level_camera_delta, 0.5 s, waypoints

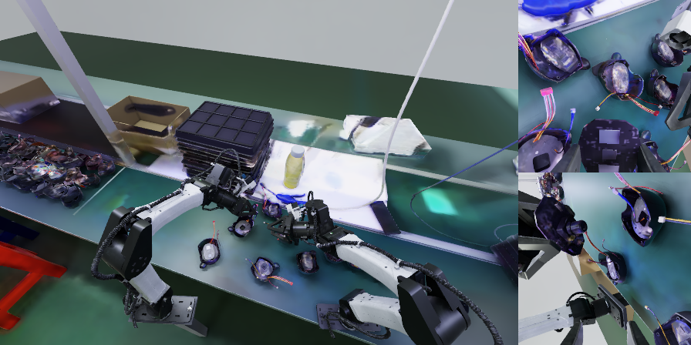R 60 681 349, -88 42 22, 40 91 -14, 32. L -20 673 425, 76 65 2, 47 -53 -71, 41. Camera 831, 1 73 68, 100 -2 0

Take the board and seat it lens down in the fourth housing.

R497514461524476454501 L477534498493496556489
